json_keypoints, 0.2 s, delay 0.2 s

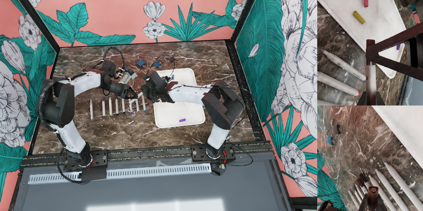R 318 10 89, 52 46 -72, -54 -48 -69, 11. L 287 60 90, -12 -78 -62, -52 -48 70, 11. Camera -193 -45 888, 47 -1 -88, -6 -100 -2
{"right": {"points": [255.7, -45.2, 175.3, 325.9, 17.8, 99.5, 309.2, 3.2, 78.2]}, "left": {"points": [301.8, 153.4, 164.3, 279.3, 52.8, 100.8, 295.4, 67.7, 79.0]}}

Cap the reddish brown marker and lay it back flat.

{"right": {"points": [256.6, -44.4, 174.7, 330.7, 22.2, 103.9, 305.6, 0.3, 72.0]}, "left": {"points": [302.2, 154.0, 163.7, 282.6, 56.1, 96.3, 293.0, 65.8, 82.2]}}
